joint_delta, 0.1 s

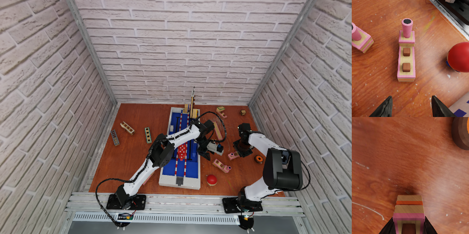R joints -9 92 54 -45 10 62, 284 -358 45, 10 -18 -98, -92 -39 -2, 31. L joints -51 144 129 -66 39 70, 244 -163 70, -43 -49 -76, -81 58 8, 51. Camera -118 50 890, 63 1 -78, 2 -100 1

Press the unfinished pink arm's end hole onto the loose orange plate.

R498515486521511498469 L502474508502522502501
